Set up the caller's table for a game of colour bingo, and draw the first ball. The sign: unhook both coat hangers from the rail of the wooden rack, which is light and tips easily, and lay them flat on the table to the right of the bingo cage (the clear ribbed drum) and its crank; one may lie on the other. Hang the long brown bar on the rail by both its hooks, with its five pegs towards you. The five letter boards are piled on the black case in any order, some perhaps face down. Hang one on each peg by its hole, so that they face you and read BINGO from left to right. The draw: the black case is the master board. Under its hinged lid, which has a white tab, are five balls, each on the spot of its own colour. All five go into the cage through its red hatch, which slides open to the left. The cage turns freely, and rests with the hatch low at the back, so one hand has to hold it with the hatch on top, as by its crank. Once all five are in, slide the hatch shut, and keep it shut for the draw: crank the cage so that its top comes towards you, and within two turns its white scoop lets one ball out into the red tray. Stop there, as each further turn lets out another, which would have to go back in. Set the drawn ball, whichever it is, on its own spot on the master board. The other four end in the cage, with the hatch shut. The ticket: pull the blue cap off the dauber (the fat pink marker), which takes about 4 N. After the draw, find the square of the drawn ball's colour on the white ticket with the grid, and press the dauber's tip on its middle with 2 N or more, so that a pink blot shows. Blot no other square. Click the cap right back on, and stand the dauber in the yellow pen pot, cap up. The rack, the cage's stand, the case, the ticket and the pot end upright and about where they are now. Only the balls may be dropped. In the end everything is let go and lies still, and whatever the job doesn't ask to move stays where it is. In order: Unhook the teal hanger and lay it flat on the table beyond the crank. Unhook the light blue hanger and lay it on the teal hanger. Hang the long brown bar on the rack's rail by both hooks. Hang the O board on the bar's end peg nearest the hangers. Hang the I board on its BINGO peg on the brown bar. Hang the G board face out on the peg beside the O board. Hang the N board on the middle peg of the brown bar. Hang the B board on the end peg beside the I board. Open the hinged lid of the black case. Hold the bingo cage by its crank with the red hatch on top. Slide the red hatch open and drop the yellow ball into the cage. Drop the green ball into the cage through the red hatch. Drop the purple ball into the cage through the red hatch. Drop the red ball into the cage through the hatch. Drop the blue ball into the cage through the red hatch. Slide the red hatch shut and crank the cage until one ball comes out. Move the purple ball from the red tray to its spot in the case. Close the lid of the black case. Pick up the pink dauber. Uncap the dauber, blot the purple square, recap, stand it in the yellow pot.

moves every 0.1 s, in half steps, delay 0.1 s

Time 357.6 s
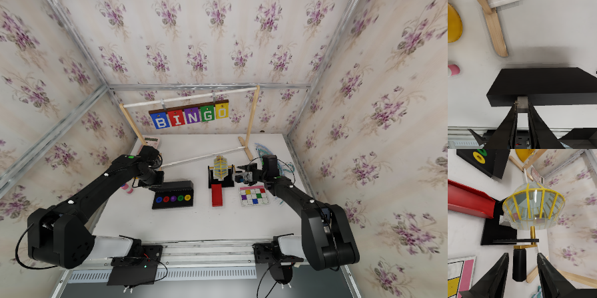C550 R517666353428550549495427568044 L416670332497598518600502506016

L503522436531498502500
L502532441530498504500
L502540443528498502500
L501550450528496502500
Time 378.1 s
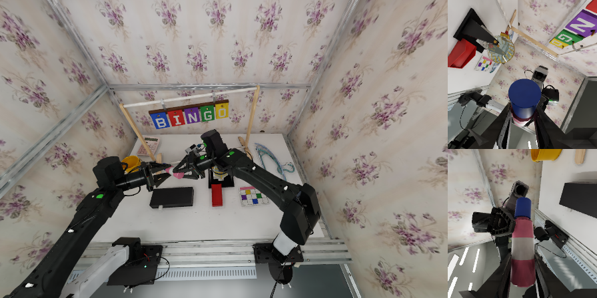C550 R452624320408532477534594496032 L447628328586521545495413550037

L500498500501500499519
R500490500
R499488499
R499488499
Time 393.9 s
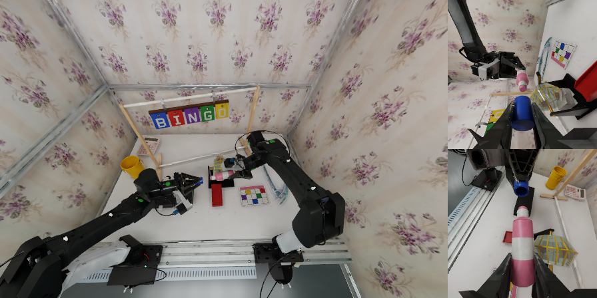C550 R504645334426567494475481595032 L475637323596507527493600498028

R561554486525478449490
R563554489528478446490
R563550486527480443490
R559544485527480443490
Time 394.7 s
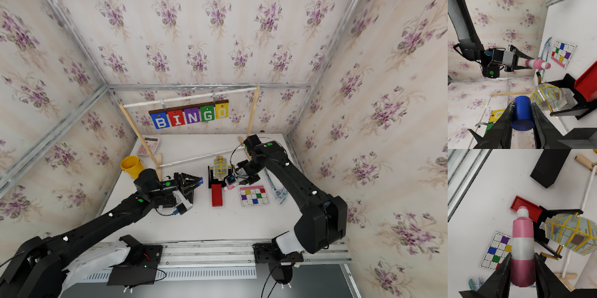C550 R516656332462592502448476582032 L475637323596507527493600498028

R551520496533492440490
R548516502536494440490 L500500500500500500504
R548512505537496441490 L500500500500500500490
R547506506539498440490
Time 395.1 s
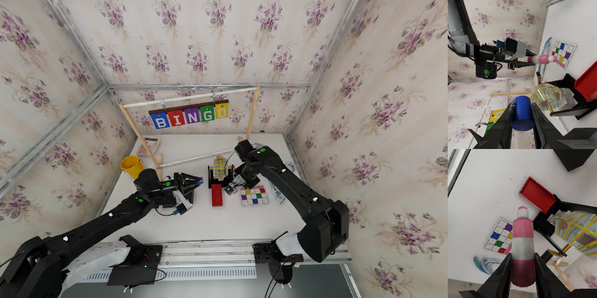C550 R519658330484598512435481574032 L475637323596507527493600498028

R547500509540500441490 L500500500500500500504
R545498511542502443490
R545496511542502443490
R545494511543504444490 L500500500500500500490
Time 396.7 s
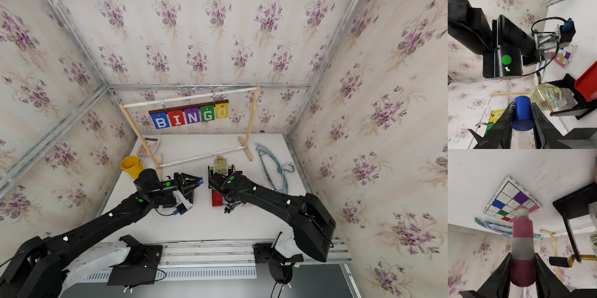C550 R526667330541576550423500563032 L475637323596507527493600498028

R518510507515500484490 L500500500500500500504
R520504505514498483490
R518498507514498483490
R518492507515498484490
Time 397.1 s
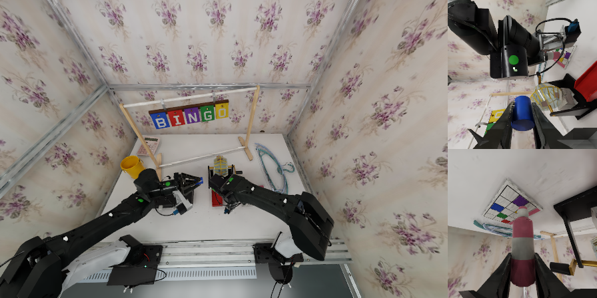C550 R526670330541576550423500564032 L475637323596507527493600498028

R518490507513498484490
R520490505513498484490 L500500500500500500490
R520490505513498484490
R520490505513498484490 L500500500500500500504
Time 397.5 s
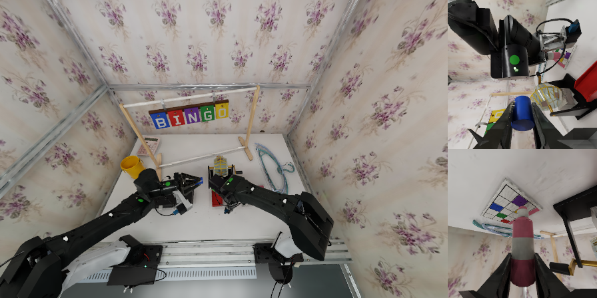C550 R526670331542575551422500563032 L475637323596507527493600498028

R514488505511500489490
R510488507510500493490
R506490506507500496490 L500500500500500500490
R506494503
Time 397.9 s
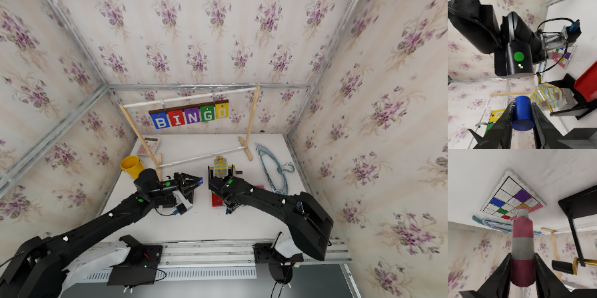C550 R528669331545571555422501563032 L475637323596507527493600498028

L500500500500500500504
hold
hold
L500500500500500500490
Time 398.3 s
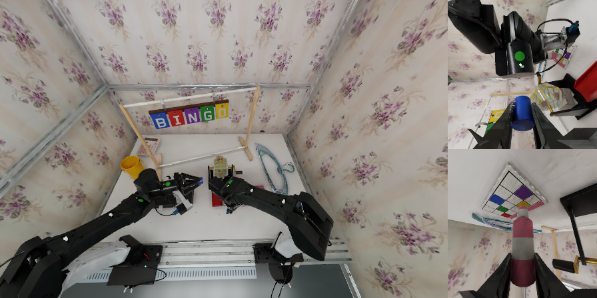C550 R528668331546569556422501563032 L475637323596507527493600498028

R499506499
R499512499 L500500500500500500504
R496512499
R494514500
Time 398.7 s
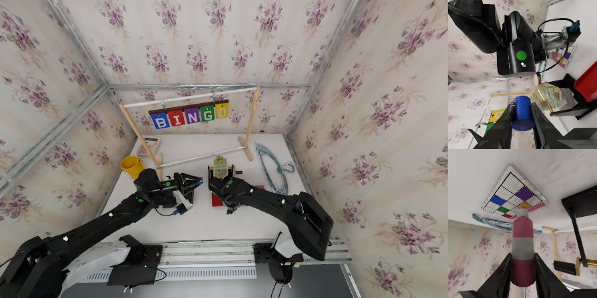C550 R529669331546569555422502563032 L475637323596507527493600498028

R493516502 L500500500500500500490
R493518502 L500500500500500500504
R493520502
R493524502
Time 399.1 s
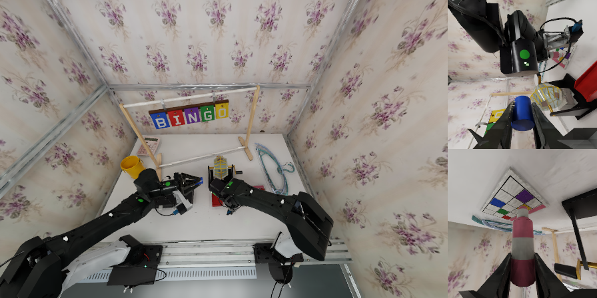C550 R529671331546569556422501563032 L475637323596507527493600498028

R494524500 L500500500500500500490
R494526500
R493524502 L500500500500500500504
R493522502
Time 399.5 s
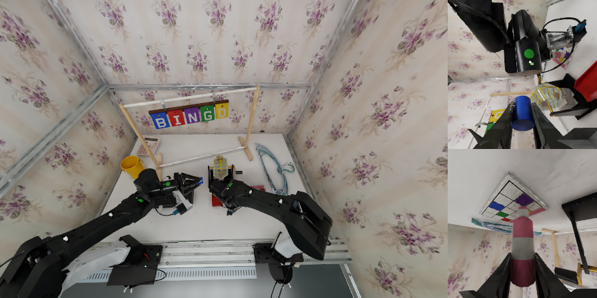C550 R529673331545569556422501563032 L475637323596507527493600498028

R493522502
R496524501 L500500500500500500490
R496522501 L500500500500500500504
R496524501
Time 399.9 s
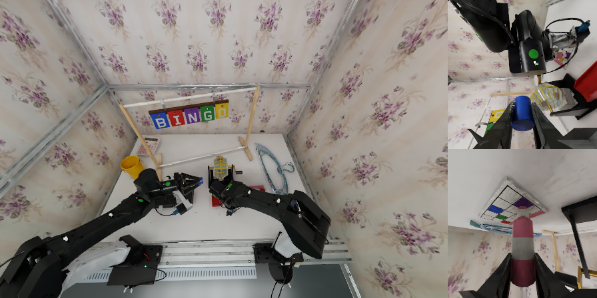C550 R528675331545569556422500563032 L475637323596507527493600498028

R496526501
R496524501 L500500500500500500490
R496524501
R496528501 L500500500500500500504
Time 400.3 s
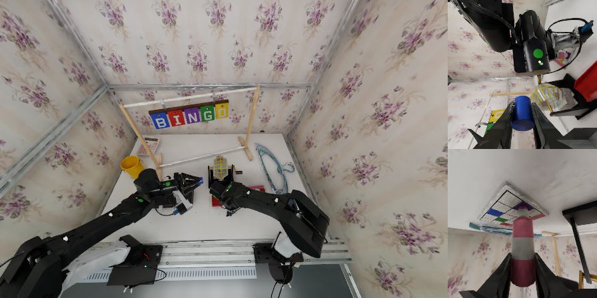C550 R528676331545569556422500563032 L475637323596507527493600498028

R494528500
R496534499
R500500500500500500490
hold
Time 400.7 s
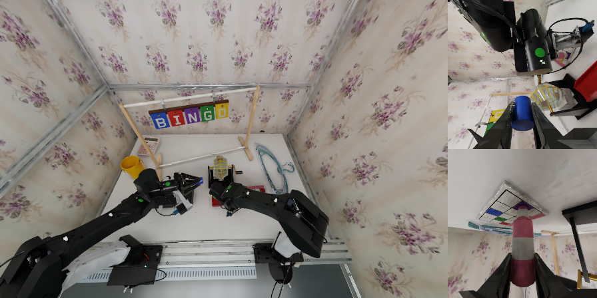C550 R528676331546568558421500562032 L475637323596507527493600498028

hold
L500500500500500500490
hold
L500500500500500500504
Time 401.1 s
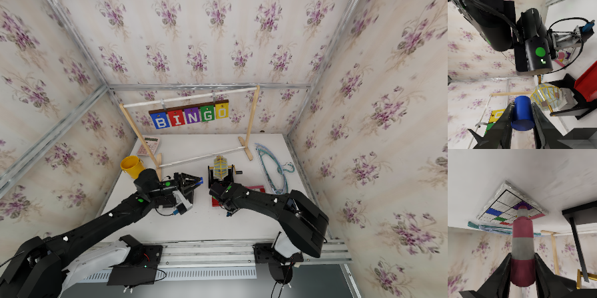C550 R528676331546568558421500562032 L475637323596507527493600498028

R497486500
R497472500 L500500500500500500490
R497452500
R496436501 L500500500500500500504
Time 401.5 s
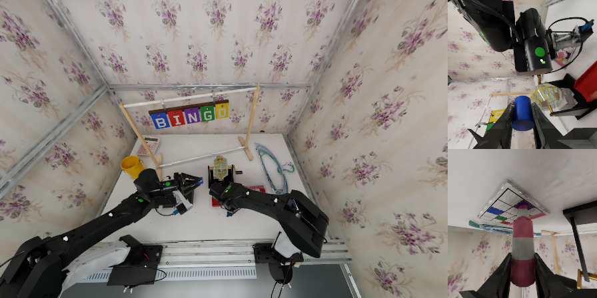C550 R528675331546568558421501562032 L475637323596507527493600498028

R497448500
R500468497 L500500500500500500490
R504486496
R501492499 L500500500500500500504
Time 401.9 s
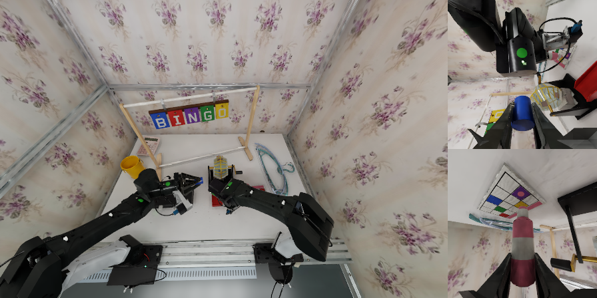C550 R528669331545568558421500562032 L475637323596507527493600498028

R497492500
R496492501 L500500500500500500490
R496492501
R497496500 L500500500500500500504
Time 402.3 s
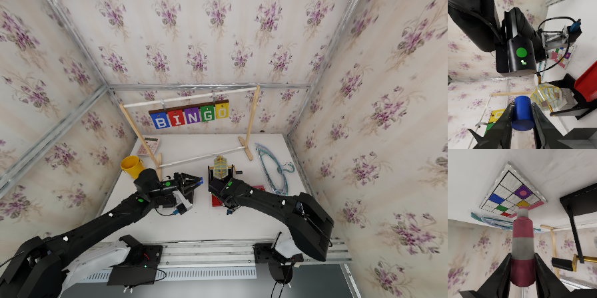C550 R528668331546568558421501562032 L475637323596507527493600498028

hold
L500500500500500500490
hold
L500500500500500500504
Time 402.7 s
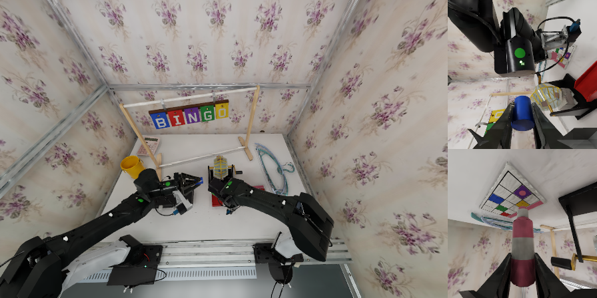C550 R528668331545568557421501562032 L475637323596507527493600498028

hold
R499468501499500507490 L500500500500500500490
R497436500497500511490
R494432500490502524490 L500500500500500500504
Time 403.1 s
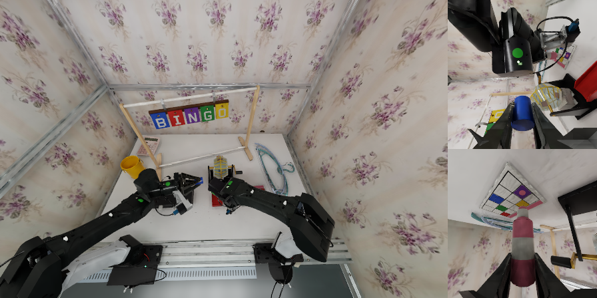C550 R528667331545569557421500562032 L475637323596507527493600498028

R494446497483502531490
R497476492475500534490 L500500500500500500490
R491490489471498536490
R481494490471496541490 L500500500500500500504
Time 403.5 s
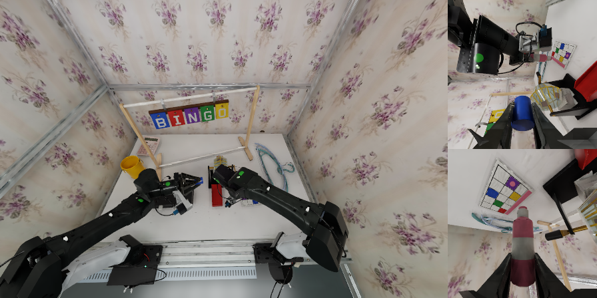C550 R528656332533578553426488566032 L475637323596507527493600498028

R474492492472496546490
R470492493474496550490 L500500500500500500490
R467490493472494551490
R465490493474494553490 L500500500500500500504
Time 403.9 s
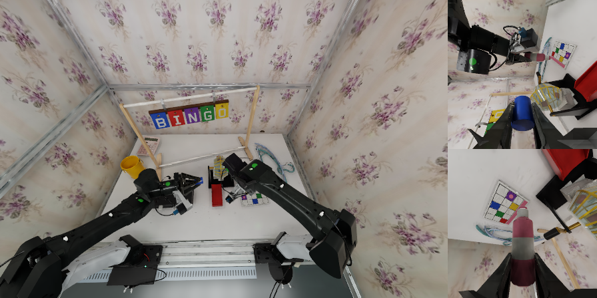C550 R528654332516590541431480570032 L475637323596507527493600498028

R462488493475494554490
R459488494475494557490 L500500500500500500490
R457486495477494558490
R456482496478494560490 L500500500500500500504
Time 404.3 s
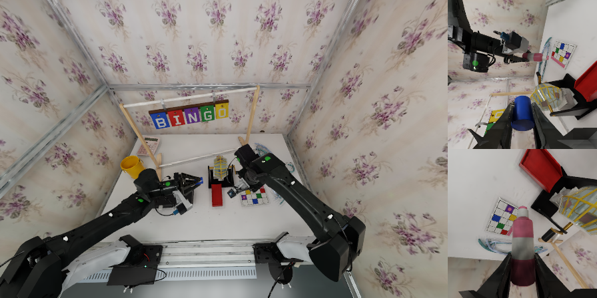C550 R527653331496595529439474575032 L475637323596507527493600498028

R455480495477494561490
R452476495478494563490 L500500500500500500490
R450476496478494563490
R448476496477494561490 L500500500500500500504
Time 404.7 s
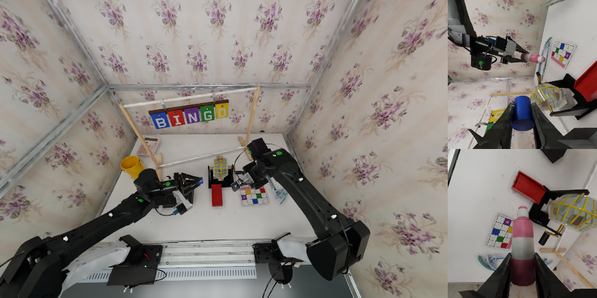C550 R525651331473594520450469581032 L475637323596507527493600498028

R446476498477494561490
R446478501474494561490 L500500500500500500490
R448480502474496561490
R446478504473498560490 L500500500500500500504
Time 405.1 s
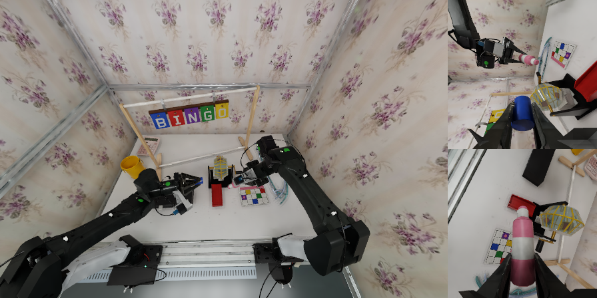C550 R522648330451586511460466585032 L475637323596507527493600498028

R443474504473500560490
R434476508468502553490 L500500500500500500490
R425476514462506547490
R420480517465508536490 L500500500500500500504
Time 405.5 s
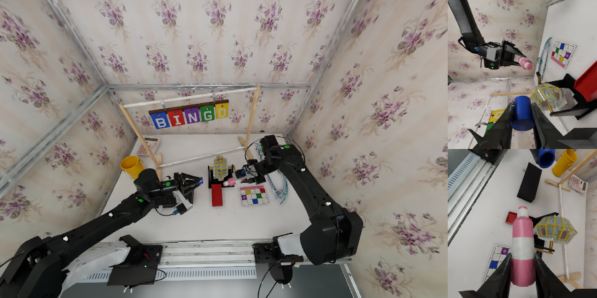C550 R516647331434575503470470591032 L475637323596507527493600498028

R421482512471506527490
R428484508476504522490 L500500500500500500490
R442486508480504517490
R451490508485504516490 L500500500500500500504
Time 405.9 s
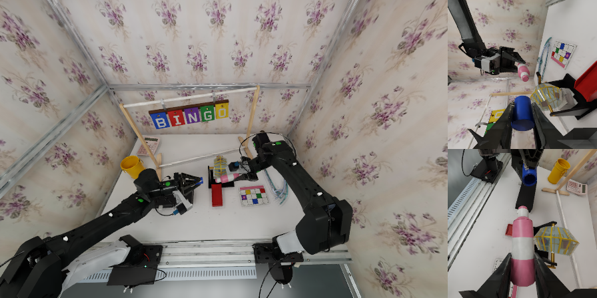C550 R508646332429570497475480595032 L475637323596507527493600498028

R455492503489502514490
R455494503492498514490 L500500500500500500490
R458494503495498514490
R458494503496498513490 L500500500500500500504
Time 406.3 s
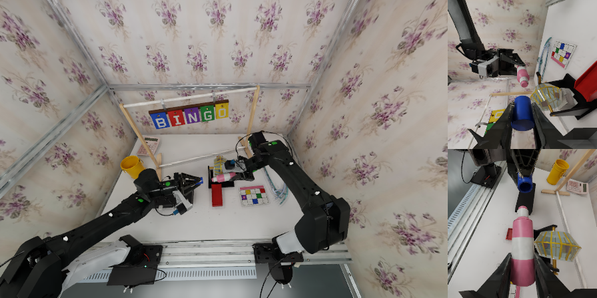C550 R505645331428570495478483596032 L475637323596507527493600498028

R458494503497498514490
R463496503496496513490 L500500500500500500490
R470496505497496511490
R476498505497496511490 L500500500500500500504
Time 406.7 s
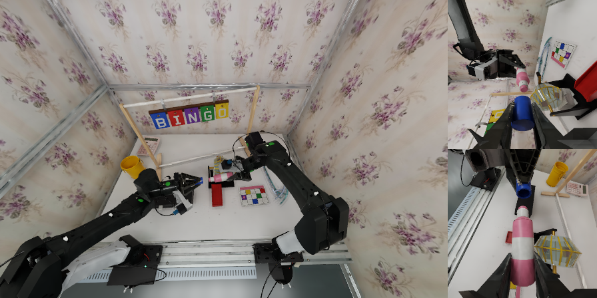C550 R502645331428569495478484596032 L475637323596507527493600498028

R476498505497496511490
R477498506497496511490 L500500500500500500490
R477498506497496511490
R480498503497496511490 L500500500500500500504
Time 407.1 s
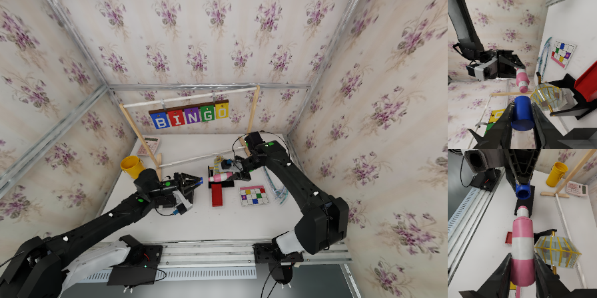C550 R501645331427568495478484596032 L475637323596507527493600498028

R484498502497498509490
R492498500500498506490 L500500500500500500490
R496500499
L500500500500500500504
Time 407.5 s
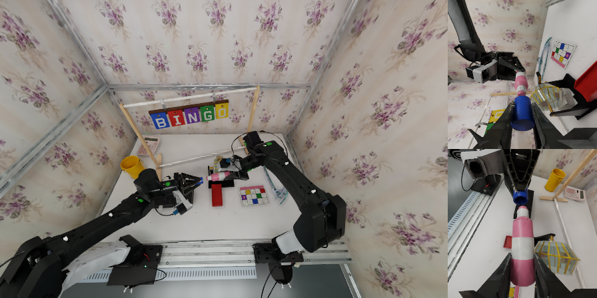C550 R499644332425565494478483596032 L475637323596507527493600498028

R501504499
R503506497 L500500500500500500490
R503506497
R503506497 L500500500500500500504
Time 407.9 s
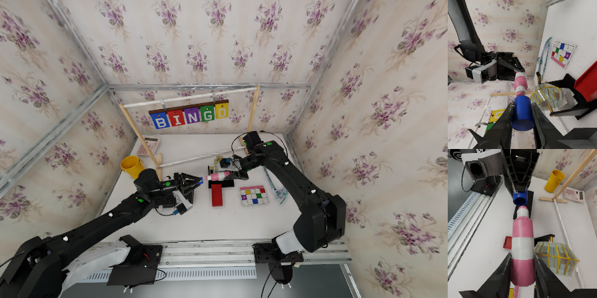C550 R499644332424565494478483596032 L475637323596507527493600498028

R503504497
R501504499 L500500500500500500490
hold
hold
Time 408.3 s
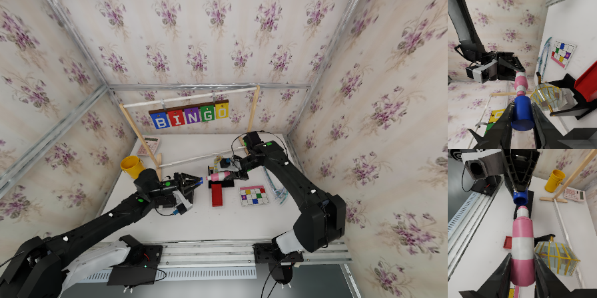C550 R499644332424565494478483596032 L475637323596507527493600498028

L500500500500500500504
hold
R496502496 L500500500500500500490
R491504492
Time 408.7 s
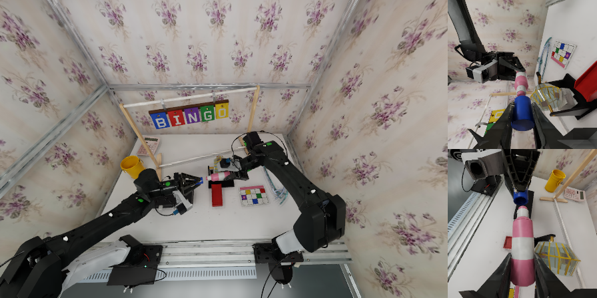C550 R499644332424565494478483596032 L475637323596507527493600498028

R489502492 L500500500500500500504
R487498496
R486492500 L500500500500500500490
R489492503504504501490
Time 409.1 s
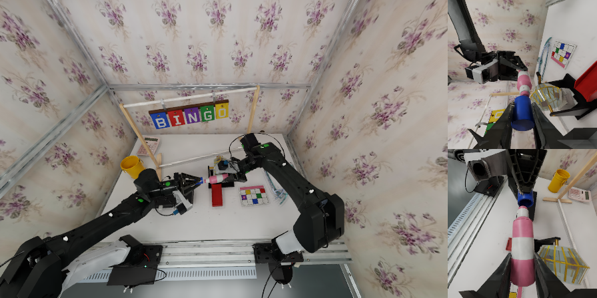C550 R496646330424565491476485596032 L475637323596507527493600498028

R489492503504506499490
R489490503506506500490 L500500500500500500504
R489488503506504500490
R484486502507502501490 L500498500500500500490
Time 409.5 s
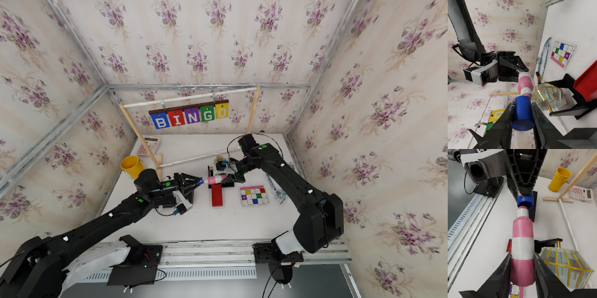C550 R495646329425566491477487597032 L475637323596507527493600498028

R479482499509502503490 L500496500
R479482499509502503490 L500494500503500500504
R475480498510500504490 L501492499
R470478496510498507490 L504488499506502497490
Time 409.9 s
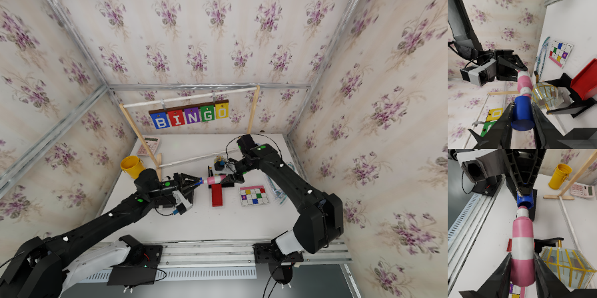C550 R495647329426567492478488597032 L475638323596509528492600496028

R470476496510498507490 L504488499506502497490
R466474495510496510490 L506484497507504496504
R460472492510496510490 L508482497508504497500
R460472492510494513490 L508480497508504497490
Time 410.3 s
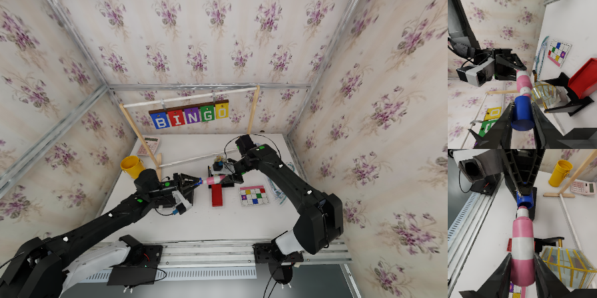C550 R494648329428569493480489597032 L474639324595510529491599494028

R500500500500500500490 L511478494510506496490
R500500500500500500490 L511474494511506494504
L511474494511506494500
L511476494511506494490
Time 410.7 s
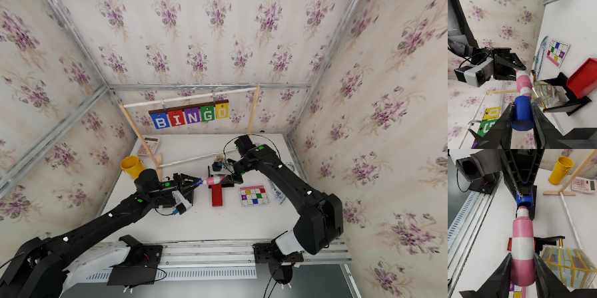C550 R494648329429570493481490598032 L474640324595511529491599493028

R497498500 L510478496510504496490
R496498499 L508480497508504497504
R494496500 L507482498507504496500
R494496500 L506484500507502496490
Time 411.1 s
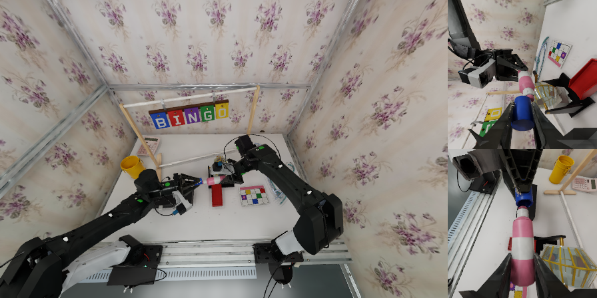C550 R495648329429571493481490598032 L474639323595509528492600495028

R500492503504496504490 L506484500507502496490
R507486507506494508490 L506484500506502497504
R513482510507494510490 L506488500
R516476510507492513490 L501494501500500500490
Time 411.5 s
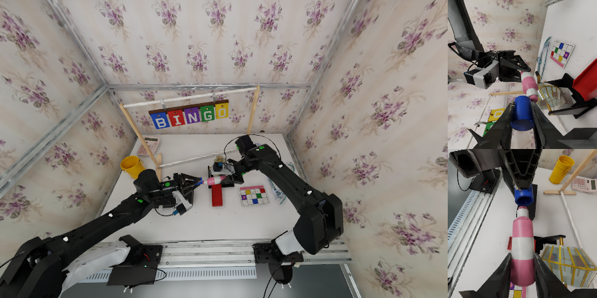C550 R495648329429570493480489597032 L475637323596507527493600498028

R519474512509494514490 L499500504
R520472514509494514490 L497508506497498503504
R514474511507494513490 L496510504
R507476507506494508490 L496510504494498503490
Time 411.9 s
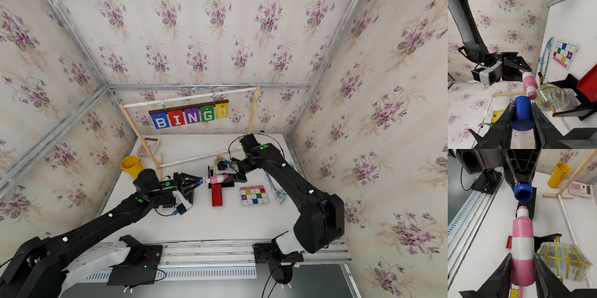C550 R498647330427567493478487597032 L475635322596505527494600500028

R500478506504496507490 L497510503
R499478507506498506490 L499508501497498503504
R499480507506500506490 L499506501
R500480508506500506490 L499504501499498501490
